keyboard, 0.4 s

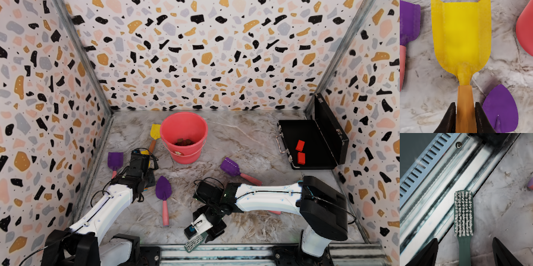R 10 815 213, -39 87 -30, -61 -1 79, 66. L -229 776 413, -12 82 56, 97 -2 25, 19. Camera 871, 0 76 65, 100 0 0

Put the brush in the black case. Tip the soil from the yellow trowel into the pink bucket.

L> a15 f48 s8 i1 e1 j2 x19
